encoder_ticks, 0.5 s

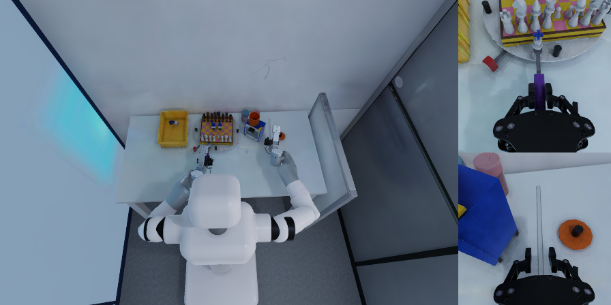R joints 29 38 -36 -82 62 28 -29, 617 -304 49, 82 -5 -58, -6 -100 0, 26. L joints -11 23 39 -115 -52 43 50, 470 85 79, 80 -12 -59, -15 -99 0, 16. Camera -175 -29 1339, 47 -1 -88, 0 -100 1
2376,2482,1635,1115,2751,2368,1722,26,1924,2307,2495,737,1454,2543,2621,16

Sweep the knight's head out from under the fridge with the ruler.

2376,2482,1635,1115,2751,2368,1722,26,1905,2278,2461,693,1406,2623,2677,0
